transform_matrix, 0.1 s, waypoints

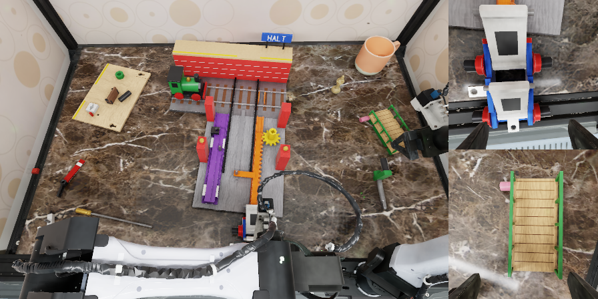R 322 -457 80, 41 17 -90, 32 -95 -3, 87. L 44 -66 82, 21 -7 -98, -3 -100 7, 80. Camera -3 5 702, 43 3 -90, 1 -100 -3
right matrix: 0.853 0.319 0.412 0.322 0.273 -0.947 0.169 -0.457 0.444 -0.031 -0.895 0.080; gripper: 0.087
left matrix: 0.977 -0.028 0.209 0.044 -0.013 -0.997 -0.073 -0.066 0.211 0.069 -0.975 0.082; gripper: 0.080

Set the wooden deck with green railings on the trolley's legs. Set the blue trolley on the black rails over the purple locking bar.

right matrix: 0.874 0.294 0.388 0.321 0.264 -0.956 0.129 -0.468 0.409 -0.010 -0.913 0.077; gripper: 0.088
left matrix: 0.967 -0.007 0.255 0.052 -0.009 -1.000 0.007 -0.050 0.255 -0.009 -0.967 0.081; gripper: 0.081
